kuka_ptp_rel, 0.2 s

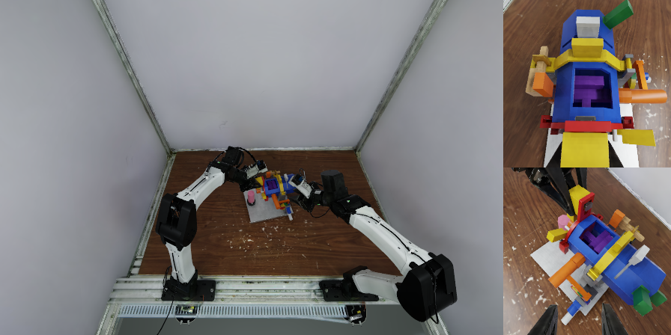R joints 21 70 53 -23 -23 -27, 308 -112 205, 50 62 -60, 83 -55 11, 41. L joints -22 108 89 -39 36 42, 393 36 169, 17 -70 -69, -97 -24 1, 28. Camera -130 49 910, 64 2 -77, 0 -100 -2

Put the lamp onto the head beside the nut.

R: GRIP(40.8)
L: PTP_REL {A1 -0.23, A2 -0.44, A3 -0.44, A4 0.09, A5 -0.21, A6 -0.13}
L: GRIP(14.6)
